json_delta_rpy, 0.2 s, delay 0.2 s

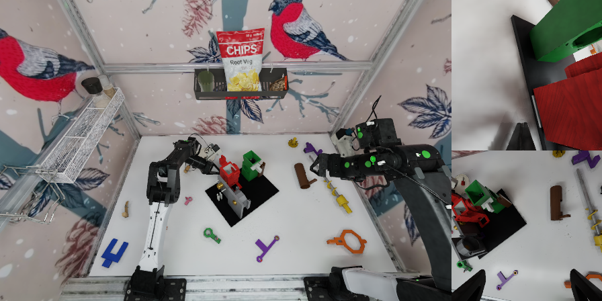R 290 -260 297, 48 21 -85, -1 -97 -25, 89. L 472 96 21, -14 -83 -53, -76 -26 60, 0. Camera -51 62 798, 65 0 -76, -1 -100 -1

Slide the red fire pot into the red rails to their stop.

{"left": {"position": {"x": 2.7, "y": 1.8, "z": -0.7}, "rotation": {"roll": 0.2, "pitch": -0.5, "yaw": 0.3}}}
